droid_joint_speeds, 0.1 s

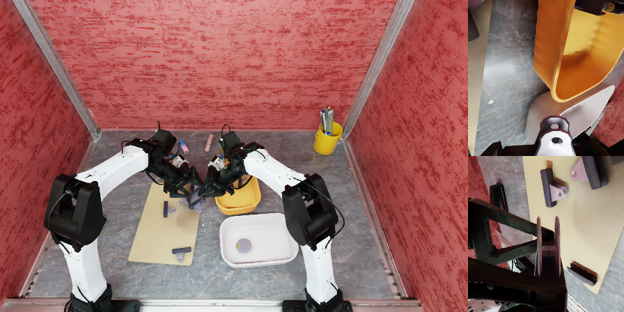R joints 31 118 96 -50 -48 38, 320 35 149, -21 74 -65, -6 -67 -74, 7. L joints -20 112 88 -55 40 -37, 345 66 132, -8 -65 -76, 25 -75 61, 58. Camera -128 -62 888, 63 0 -77, 0 -100 0

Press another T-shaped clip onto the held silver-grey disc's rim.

[0.01, 0.00, 0.02, -0.01, 0.01, 0.06, 1.00, -0.02, -0.02, -0.05, 0.09, -0.02, -0.03, 0.80]
